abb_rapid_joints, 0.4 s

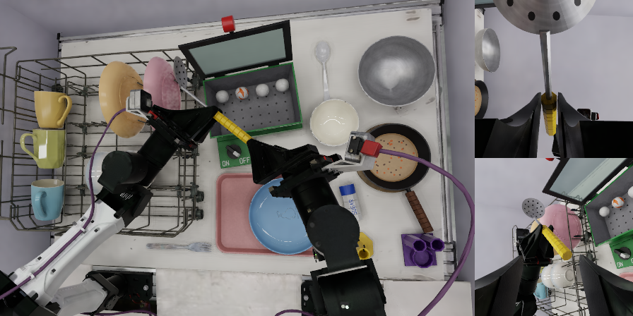R joints 15 64 64 -16 -7 63, 348 -158 355, 89 37 -27, -7 -48 -88, 64. L joints -34 102 66 38 7 -93, 425 -43 306, 76 -65 3, 1 6 100, 16. Camera 288 -206 876, 8 19 -98, 0 -98 -19
T_ROB_R: MoveAbsJ [15.0,63.6,64.1,-16.1,-7.3,63.2], vmax, fine, tool0;
T_ROB_R: g_MoveTo 63.7;
T_ROB_L: MoveAbsJ [-33.6,101.8,65.6,37.9,7.1,-93.0], vmax, fine, tool0;
T_ROB_L: g_MoveTo 16.0;

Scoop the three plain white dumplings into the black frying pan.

T_ROB_R: MoveAbsJ [20.4,64.8,56.8,0.1,-2.0,77.4], vmax, fine, tool0;
T_ROB_R: g_MoveTo 63.9;
T_ROB_L: MoveAbsJ [-30.8,103.2,72.5,32.2,6.2,-98.2], vmax, fine, tool0;
T_ROB_L: g_MoveTo 0.0;
